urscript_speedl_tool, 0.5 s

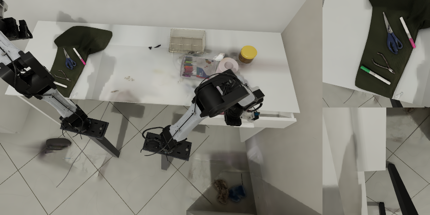R 330 903 327, 2 100 -7, -6 -7 -100, 0. L -546 558 541, -7 90 43, 98 0 18, 95. Camera 877, 0 91 41, 100 0 0

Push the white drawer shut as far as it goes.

speedl(in_tool([0.000, -0.018, 0.000, 0.00, 0.01, 0.00]), a=5) # right
rq_move(255) # right
speedl(in_tool([0.000, 0.000, 0.000, 0.00, 0.00, 0.00]), a=5) # left
rq_move(0) # left
